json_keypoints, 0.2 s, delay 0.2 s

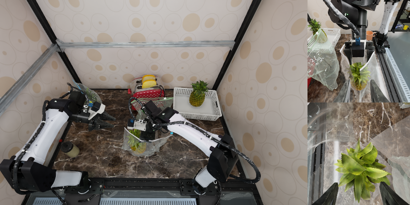R 214 2 201, 0 53 -85, 100 -4 -2, 67. L 217 133 323, -2 -93 -37, -100 3 -1, 32. Camera -121 -71 878, 64 1 -77, 1 -100 -1
{"right": {"points": [213.6, -62.1, 302.4, 170.4, 3.7, 201.9, 257.6, 0.1, 200.0]}, "left": {"points": [220.3, 244.0, 367.7, 191.3, 133.3, 323.1, 243.5, 131.8, 323.4]}}

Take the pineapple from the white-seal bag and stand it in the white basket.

{"right": {"points": [218.9, -47.5, 287.9, 180.4, 18.5, 187.2, 259.7, 14.5, 185.6]}, "left": {"points": [220.2, 244.0, 367.7, 190.6, 133.3, 323.1, 244.1, 131.8, 323.5]}}
